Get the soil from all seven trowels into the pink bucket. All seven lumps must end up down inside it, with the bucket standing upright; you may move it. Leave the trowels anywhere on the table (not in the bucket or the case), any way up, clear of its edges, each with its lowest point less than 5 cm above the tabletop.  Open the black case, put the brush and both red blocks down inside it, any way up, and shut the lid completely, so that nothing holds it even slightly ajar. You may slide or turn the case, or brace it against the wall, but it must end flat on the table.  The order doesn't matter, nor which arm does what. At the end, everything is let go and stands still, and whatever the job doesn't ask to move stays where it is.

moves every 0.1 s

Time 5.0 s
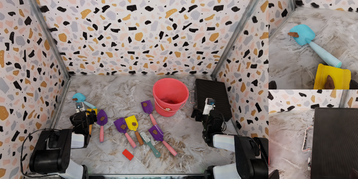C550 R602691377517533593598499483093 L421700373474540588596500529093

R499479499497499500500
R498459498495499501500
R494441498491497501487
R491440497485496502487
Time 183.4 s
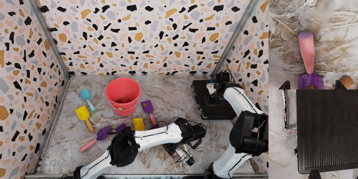C550 R614688382517593533598482501000 L548701323497599515420507440055

L511496500501499497500
L508496499
L507496500
L504496500
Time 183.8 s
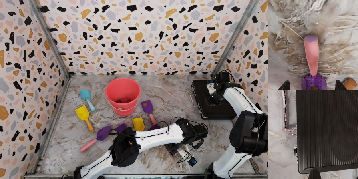C550 R614688382517593533598482501000 L549701323499599515420508441055

L502496500
L502496500
L502496500
L502496500
L502496500
L502496500
L502497500
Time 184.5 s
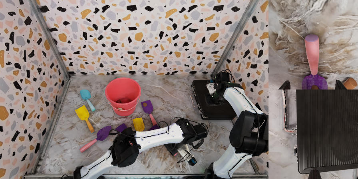C550 R614688382517593533598482501000 L550701323499599515420508441055

L502498500
L502498500
L501498500
L501498500
L501498500
L501498500
L501498500
L501498500
L501498500
L501498500
L501498500
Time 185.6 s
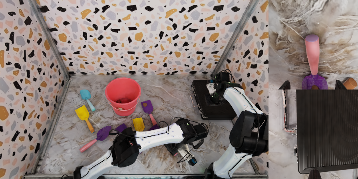C550 R614688382517593533598482501000 L550701323499599515420508441055

L501498500
L501498500
hold
hold
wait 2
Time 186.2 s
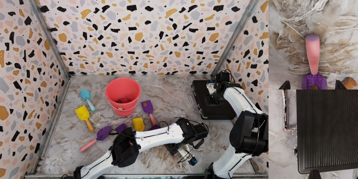C550 R614688382517593533598482501000 L550700323499599515421509440055

hold
hold
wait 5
L502515500
L505530500
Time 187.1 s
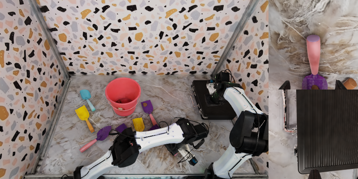C550 R614688382517593533598482501000 L550700323499599516421509440055

L504532500
L505534500
L507531501
L506528503
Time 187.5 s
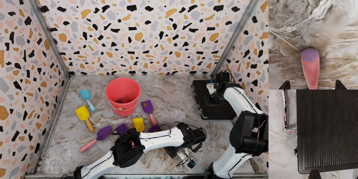C550 R614688382517593533598482501000 L551711322498599515421507440055

L505527503
L503521503
L503516502
L502513502
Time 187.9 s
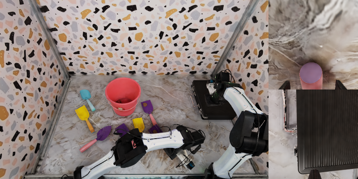C550 R614688382517593533598482501000 L552716322499599515421508440055

L501512501
L499513501500500500485
L499514501500500500485
L498512501500500500479
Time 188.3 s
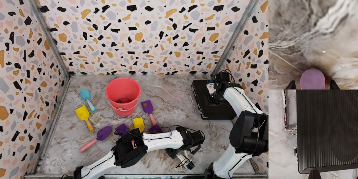C550 R614688382517593533598482501000 L552718322499599515421509440038

L498510500500500500487
L498509500500500500489
L499509500500500500495
L500509501500500500494
